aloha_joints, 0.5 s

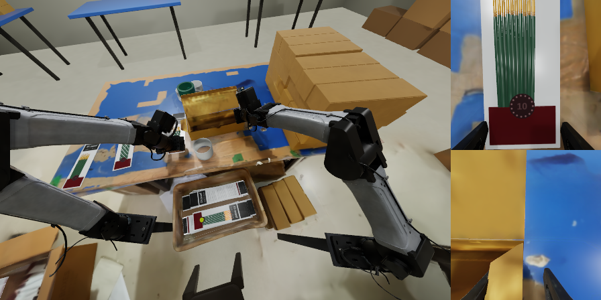R joints 41 148 122 -14 20 11, 542 -6 66, 76 20 -61, 31 -95 8, 51. L joints -20 100 49 -19 -11 -31, 342 309 17, 39 6 -92, 21 -98 2, 79. Camera 31 17 528, 52 8 -85, 8 -100 -4
[-0.355, 1.740, 0.856, -0.327, -0.192, -0.535, 0.84, 0.715, 2.590, 2.131, -0.252, 0.357, 0.189, 0.54]

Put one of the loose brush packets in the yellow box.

[-0.335, 1.680, 0.826, -0.403, -0.213, -0.521, 0.69, 0.675, 2.484, 2.110, -0.326, 0.322, 0.144, 0.54]
